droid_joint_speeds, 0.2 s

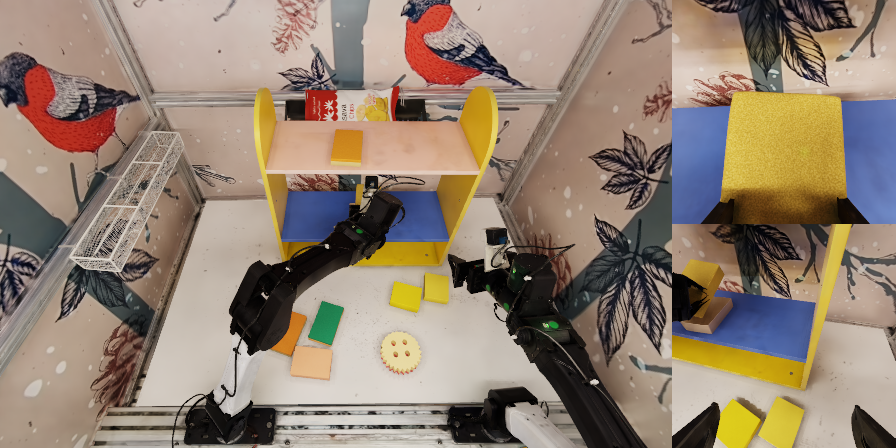R joints 5 46 39 -14 -7 -3, 310 -258 258, 91 20 -37, 21 -98 0, 94. L joints -44 121 105 -17 -36 -21, 488 -28 228, 89 -3 -45, -4 -100 -1, 57. Camera -122 57 898, 64 0 -77, 0 -100 -1

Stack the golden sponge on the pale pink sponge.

[0.00, 0.00, 0.00, 0.00, 0.00, 0.00, 0.00, 0.00, 0.03, 0.04, -0.02, -0.01, 0.01, 0.81]
